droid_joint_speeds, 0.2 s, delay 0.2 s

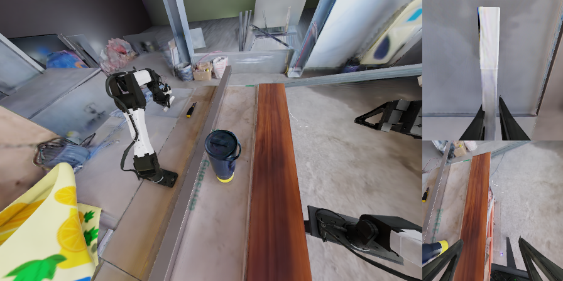R joints 13 55 70 -66 -4 15, 233 -318 269, 62 22 -75, 7 -97 -22, 91. L joints 24 138 120 -64 5 22, 464 578 31, 16 -1 -99, 3 -100 1, 17. Camera -82 3 551, 51 27 -82, 29 -95 -13

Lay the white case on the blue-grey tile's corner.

[0.00, 0.00, 0.00, 0.00, 0.00, 0.00, 0.00, 0.00, -0.04, -0.08, 0.08, 0.00, 0.00, 0.58]
